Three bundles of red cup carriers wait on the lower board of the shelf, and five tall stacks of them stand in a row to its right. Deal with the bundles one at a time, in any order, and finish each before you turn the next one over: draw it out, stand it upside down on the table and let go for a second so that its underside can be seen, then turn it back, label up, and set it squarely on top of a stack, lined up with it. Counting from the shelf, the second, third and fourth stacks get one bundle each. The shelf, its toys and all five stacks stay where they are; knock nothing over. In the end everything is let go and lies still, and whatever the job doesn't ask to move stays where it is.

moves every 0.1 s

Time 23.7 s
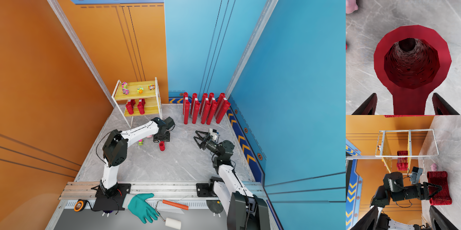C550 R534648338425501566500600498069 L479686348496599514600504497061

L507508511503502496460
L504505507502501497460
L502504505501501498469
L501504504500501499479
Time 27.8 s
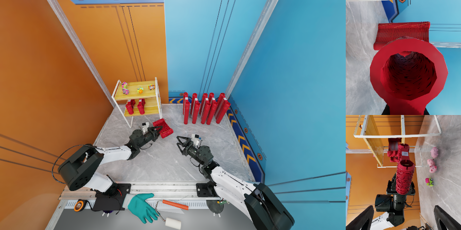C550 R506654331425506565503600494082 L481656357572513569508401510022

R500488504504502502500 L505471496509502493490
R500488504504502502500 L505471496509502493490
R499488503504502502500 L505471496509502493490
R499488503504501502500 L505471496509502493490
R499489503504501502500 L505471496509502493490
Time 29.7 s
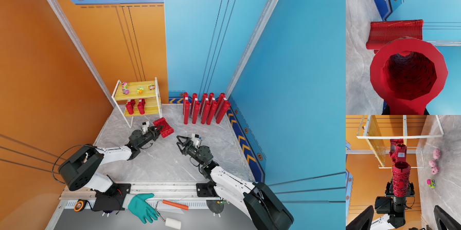C550 R505654332425505566503600495082 L482652356573507568504400506022

R476489524501499505500 L500486500504500497490
R465483533502499507500 L500486499504500497490
R458477540504500508500 L500486499504500497490
R457475541506501508500 L500486499504500497490
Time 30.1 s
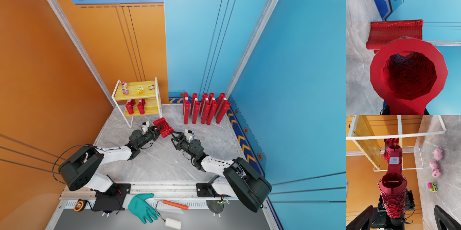C550 R494655342424507564502600491082 L482652356573507568504400506022

R467477533506501507500 L500486499504500497490
R477482525505502505500 L500486499504501497490
R489486514504502504460 L500487499504501497490
R494489508503501503460 L500488499503500497490
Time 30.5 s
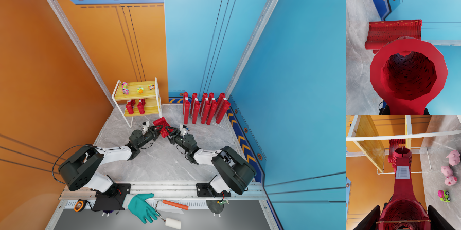C550 R487652349424502565498600495054 L482652356573506568504400505022

R497492504502501502460 L500489500503500498490
R498493504502500502460 L500489500503500498490
R498494504501500502465 L500489500503500498490
R498494504501500502465 L500489500503500498490
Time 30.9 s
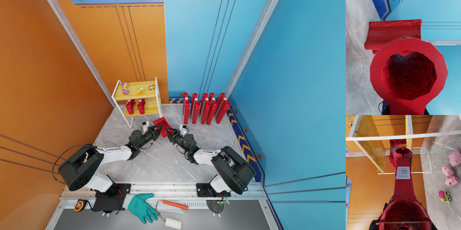C550 R487652349424502565498600495036 L482651356573506568504400505022

R498494503502500502465 L500489500503500498490
R498494504 L500489500503500498490
R498493504 L500489500503500498490
R498494503 L500490499503500498490
R498494503 L500490500503500498490
R498494503 L500490500502500498490
R498494504 L500490499502500498490
R498494504 L500490499502500498537
R498494503 L500491499502500498537
R498495503 L500492500502501498530
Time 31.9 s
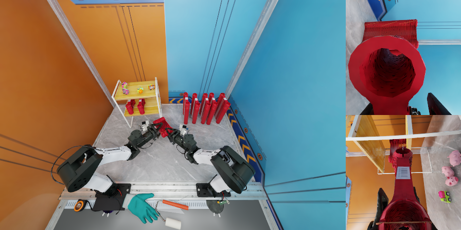C550 R487652349424502565498600495036 L482648356573502569502400502057

R498493503
R498493503 L501504501
R498492503 L501505501
R498492503 L500506501
R498492503 L499506500
R498492503 L498506499
R498492503 L490505490
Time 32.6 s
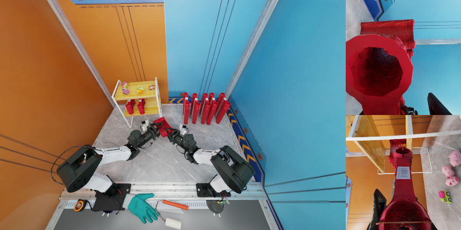C550 R486651349424501565498600495036 L482647356573501569501400500058

R499493503 L481506482
R503492502 L472507474497500502500
R507491501 L468508472498500502500
R518484500501501497490 L471511481500498506500
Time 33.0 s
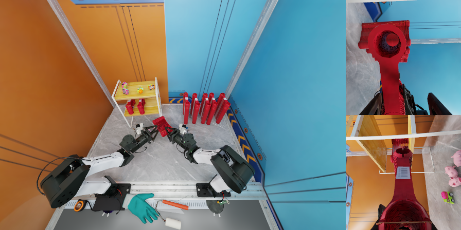C550 R486650349424500565497600496036 L473645348572498570499400498058

R529477500502502494490 L477513490502497509500
R544465500505505485490 L484514505507493515500
R550462498507505476490 L486520514510489520500
R557463498508508463490 L483521524515483527500
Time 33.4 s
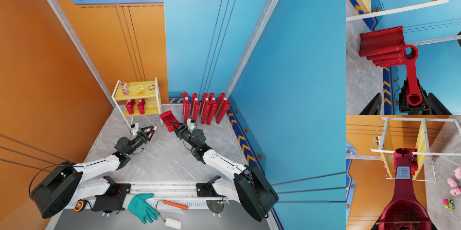C550 R501634351430501572507600505036 L468642347568494573508401485058

R562468498508510452490 L479519531519478531500
R565479496507512443490 L474515536523473537500
R567488495505514437490 L470507539526470540500
R570494495504517434490 L467501539526468544500
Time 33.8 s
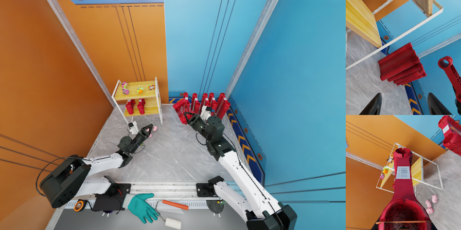C550 R520613353448516584552584516036 L462645356551495586542415470058

R572492495504518432490 L465500537524466545500
R569491495505518434490 L463503533520466547500
R564489496507518437490 L462506531516465549500
R554495507505516445490 L462509527511466548500
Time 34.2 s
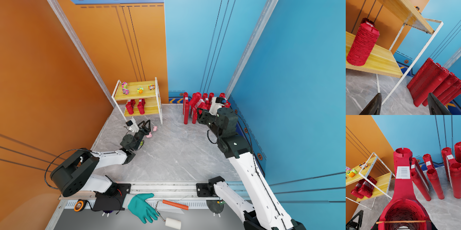C550 R539604352478528593591539510036 L453644365525489596581447473058

R547498518504514452490 L463509524508466546500
R538501536503511464490 L466511519504470541500
R529502548503508474490 L469512515501473537500
R521499558504504484490 L475512511499478530500
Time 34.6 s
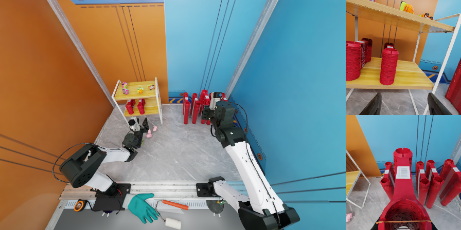C550 R549608364498533594600505500036 L444643369502485599598481495058

R516493563505502491490 L480513510497482525500
R514487565507500496490 L487514508496488518500
R511484564508498499490 L491514507495492513500
R509485556507498500490 L494515507495495509500
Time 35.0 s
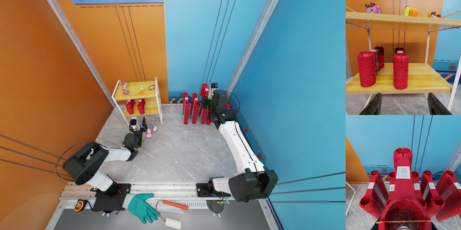C550 R555610386503534594600499497036 L441642370494483598600495506058

R506486549507497500490 L497516507494497507500
R504486534506497500490 L498516507494498506500
R503486523505498500490 L499517507494498505500
R502487511505498501490 L499517507494498505500
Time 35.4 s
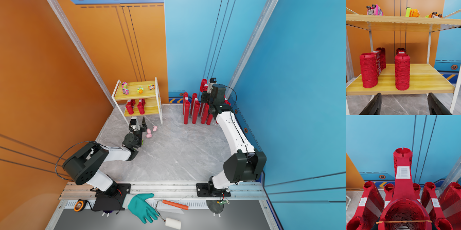C550 R556610398502532595600499498036 L440642370493482598600496507058

R501487504504498501490 L499517507494498505500
R502490501504499501490 L500517507494499505500
R502491500503499500490 L500517507494499505500
R502491500503499500490 L500517507494499504500
R502491500 L500517507494499504500
R502491500 L500517507494499504500
R503491500 L500518507494499504500
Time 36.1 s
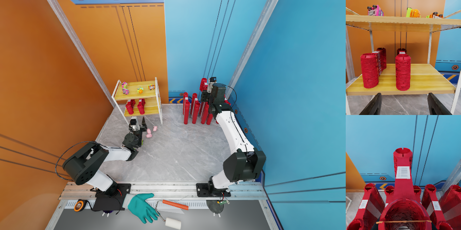C550 R555609398501531595600499499036 L440642370492482598600496507058

R502491500 L500518507494499504500
R502491500 L500516506494499504500
R503491500 L500514505495499504500
R503491500 L500514505495499504500
R503491500 L500514504495499504500
R503491500 L500514504495500504500
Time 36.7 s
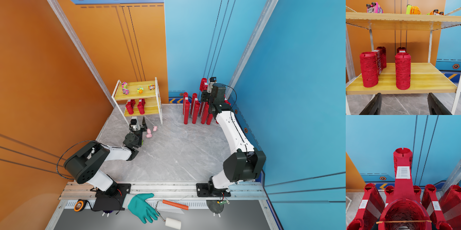C550 R556609398501531595600499499036 L440643370492483598600497508058

R502491500 L500514504495500504500
R502492500 L500514504495500504500
R500493500 L500514504495500504500
R500494500 L500514504495500504500
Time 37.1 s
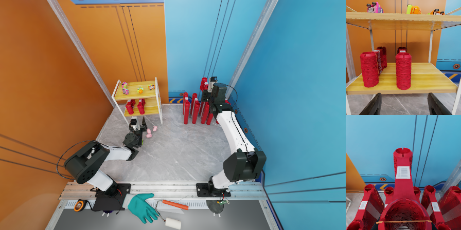C550 R556608399501530595600499499036 L440643371491483598600497508058

R500495500 L501513504495500503500
R500495500 L502511503496500503500
R500495500 L502507502497501502500
R500495500 L502504502
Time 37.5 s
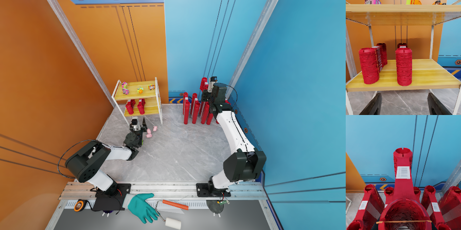C550 R556608399501530595600499499036 L439646371491486599600500509058

R500495500 L502503501
R500495500 L502502501
R501497499 L502501501
R501498499 L502501501
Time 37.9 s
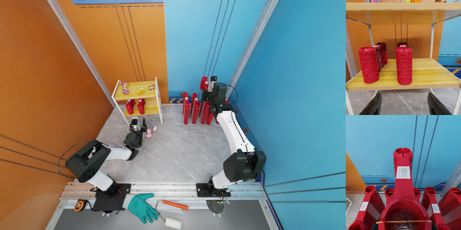C550 R556607399501529596600500499036 L439646371491487599600500509058

L502501501
L502501501
L502501501
R504499499
R508499500 L502500501
R520499500 L502500501
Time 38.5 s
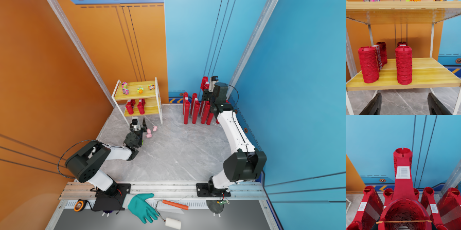C550 R558607399501529596600500499036 L439646371491487599600501509058

R528499501501501500490
R536499501
R537500502
R534503503501499500490
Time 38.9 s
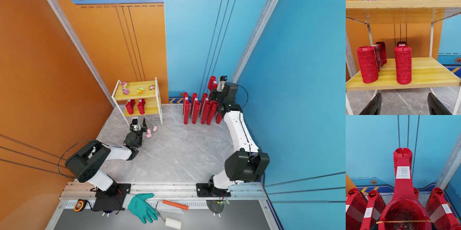C550 R571606398504527596600500495036 L440646371492488599600501508058

R531507504
R521515505
R513523504
R503531504498497500490
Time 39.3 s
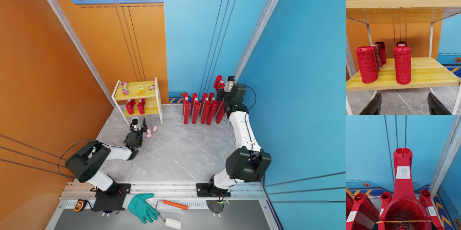C550 R580607399505524597600499495036 L440647372492488599600501508058

R498540503497498501490
R496540502497498501490
R497536501
R497528500
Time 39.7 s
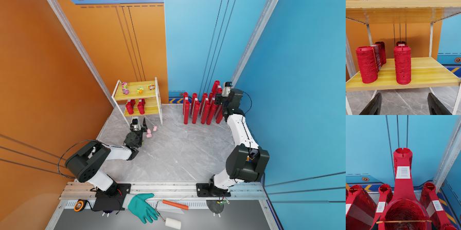C550 R580617400503527596600500497036 L440646372492488599600501508058

R498522500
R498521500
R498522499
R498525499
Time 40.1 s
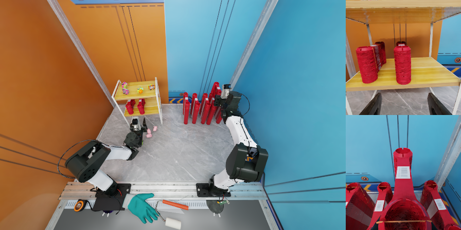C550 R580620400503525597600500497036 L440646372492488599600501508058

R498527498
R498523498
R498521499
R498517499
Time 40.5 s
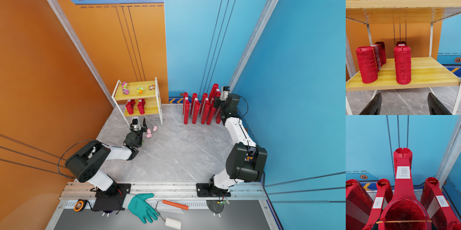C550 R580623400503525597600500497036 L440646372492488599600501508058

R498515499
R498516498497500501522
R498518498496500501522
R498518498496500501520
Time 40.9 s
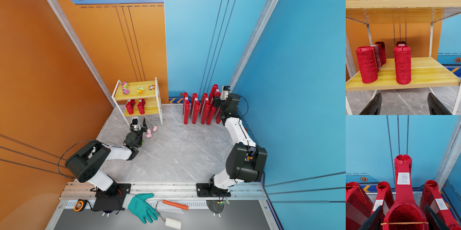C550 R580621400503522597600499497056 L440646372492488599600501508058

R498521497494500501500
R498523497494500501500
R498523497493500501500
R498524497493500501500
R498524497493500502500
R498523491493500502500
R497523484493500502500
R497522467493500502500
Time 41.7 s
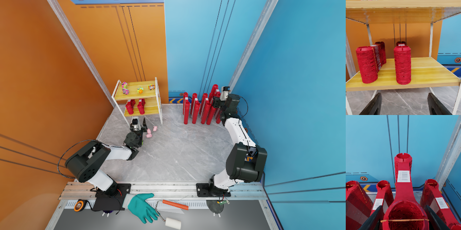C550 R580623399503523597600499497056 L440646372492488599600501508058

R498515451494500501500
R498506439496500501500
R497503435496499501500
R491506442494499502500
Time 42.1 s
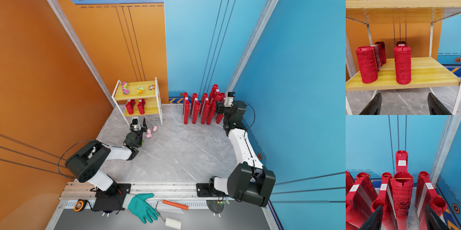C550 R580617381504519598600498496056 L440646372492488599600501508058

R486511451492499502500
R482514468490499503500
R481517481488499503500
R484522491487499503500
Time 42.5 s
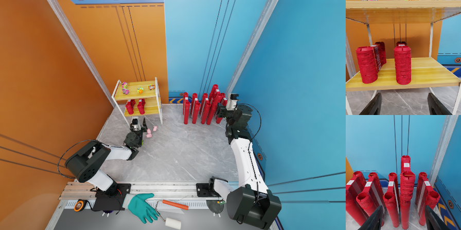C550 R576612372503518598600498497056 L440646372492488599600501508058

R487521495488500503500
R493517496490501502500
R496515496492502502500
R498516496493502502500
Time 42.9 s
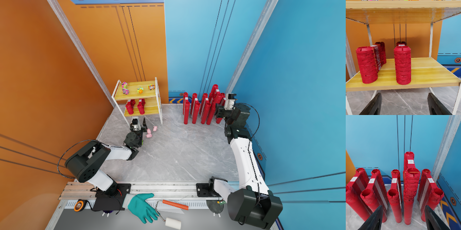C550 R574613372503521598600498498056 L440646372492488599600501508058

R498516496493501502500
R497516497493501502500
R497516497493501502500
R497515497494501502500
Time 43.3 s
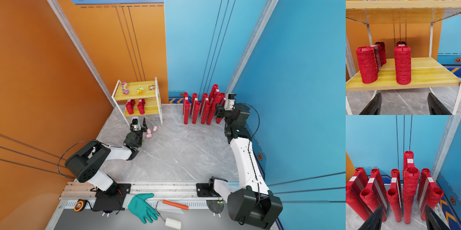C550 R574613371503521598600498497056 L440646372492487599600501508058

R497515497494501502500
R497515497494501502500
R497515497494501502500
R496515497494501502500
R496514497494501502500
R497513497494500502500
R499513497495501502500
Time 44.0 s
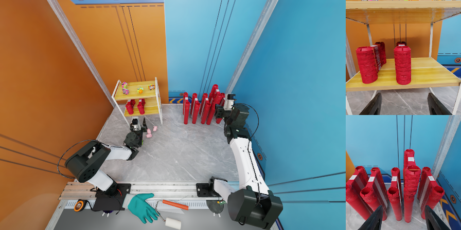C550 R574614371503523597600498497056 L440646372492487599600501508058

R499511497495501502500
R499510497496501502500
R499510497496501502500
R499510497496500502500
R499510497496500502500
R499510497496500502500
R498510497496500502500
R498510497496500502500
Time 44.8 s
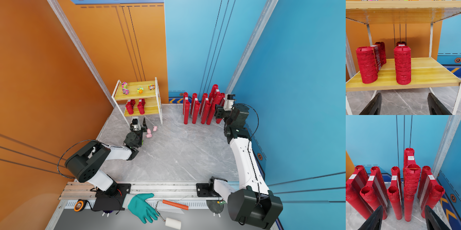C550 R574614371503524597600499497056 L440646372492487599600501508058

R498509498496500502500
R499508498497500501500
R499507498497500501500
R499507498
R499507498
R499507498 L499501507500498500500
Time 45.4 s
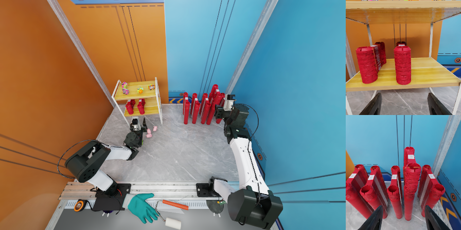C550 R574615371503525597600499497056 L440646372492487599600501508058

R499507498 L499501514500497500500
R499507498 L497503533500495500500
R499506498 L495512548498494501500
R496506499499500502522 L493518557496495502500
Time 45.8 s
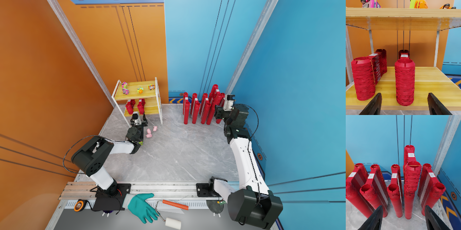C550 R574616371503526597600499497061 L438642382486483598599498514058

R494506500499500503522 L494520558495498503500
R486508502500499507511 L498519546494501503500
R481512503501499510500 L502520535494503503500
R472517505501498515500 L506522519494504503500
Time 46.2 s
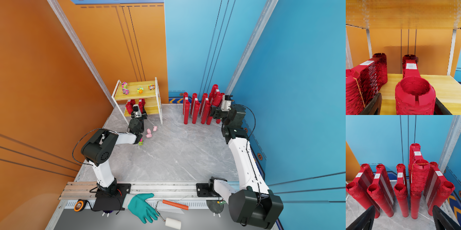C550 R569618371499527596600506500078 L435642396483483597598498517058

R466520505502498518500 L508522511494504502500
R457520504503497524500 L508521506494503502460
R451521503504497528500 L506519505495503502460
R445521498504497533500 L505518504495502502461
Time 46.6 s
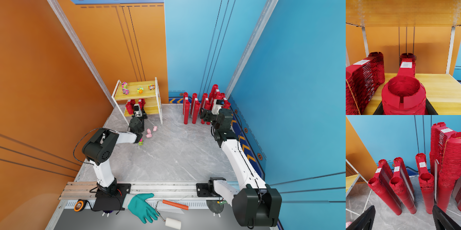C550 R553626372487526596596528506078 L436643397484484597599499516036

R441520494504497536500 L505518504496502502465
R440519488502497539500 L505517504496502502465
R442516483502497541500 L505516504496502502465
R446514477500496542500 L505508502498502502490
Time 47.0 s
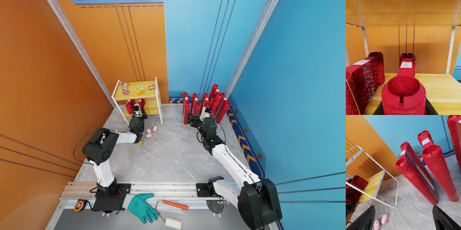C550 R530637367470522593580559511078 L436643397484484597599499516036

R448513473498496543500 L506500501501502502490
R452512467496495543500 L507494490501502502490
R454510463495494543500 L509488480501502502490
R462510461493495541500 L509486460
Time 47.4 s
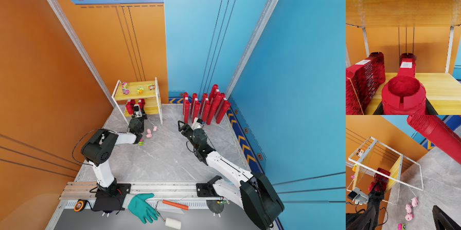C550 R512645355454516587550586511078 L436642395485484598599500515036

R468507461492495540500 L512484444
R476504465492496536500 L512488434
R483502468492496532500 L509491432
R489500474493497526500 L506495433502498499490
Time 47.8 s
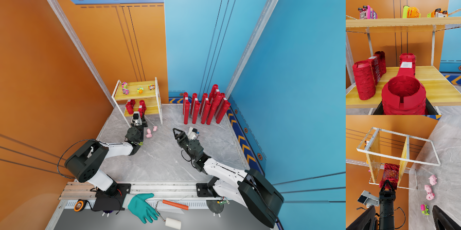C550 R502650343443509582520598503078 L442639374489485598599502511036

R493500478494498522500 L504496434502497498490
R497499485496499516500 L506497445501499492490
R500499489498500512500 L508499454498502486490
R502499495499501508500 L514504470493506476490
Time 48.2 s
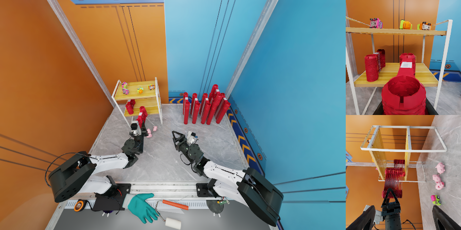C550 R499649338440504580504600498078 L446636357492484598599492507036

R503501497500501504500 L520513481488511469490
R503502498 L529523489482517461490
R503504498 L538529494478522455490
R504504498 L547528494477527449490
